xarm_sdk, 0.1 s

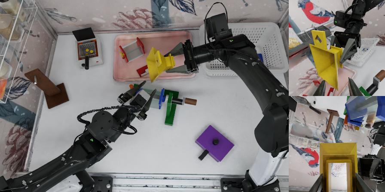R 378 -15 283, -9 94 -32, -93 -19 -31, 46. L 279 51 298, 78 -63 3, -57 -73 -37, 36. Camera -11 7 905, 40 8 -91, 2 -100 -8
right.set_servo_cartesian([377.6, -15.2, 282.8, -135.9, 63.9, -37.7])
right.set_gripper_position(412)
left.set_servo_cartesian([279.0, 50.6, 297.8, -85.9, -67.9, -132.5])
left.set_gripper_position(321)

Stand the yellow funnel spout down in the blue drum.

right.set_servo_cartesian([366.0, -18.9, 298.9, -132.4, 65.2, -33.5])
right.set_gripper_position(0)
left.set_servo_cartesian([279.0, 50.6, 297.4, -86.4, -67.9, -132.2])
left.set_gripper_position(323)
